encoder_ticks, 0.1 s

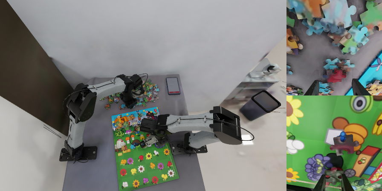R joints 73 74 36 -53 0 -42, 51 -142 23, 0 -1 -100, 91 42 -1, 25. L joints -46 122 92 -61 0 12, 281 24 28, 0 1 -100, -84 -54 0, 51. Camera -163 -49 876, 51 -2 -86, -5 -100 -1
2883,2886,2460,1445,2050,1575,25,1526,3431,3100,1353,2046,2185,51

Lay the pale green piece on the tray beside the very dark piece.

2882,2885,2445,1465,2050,1574,21,1529,3439,3095,1367,2046,2204,52
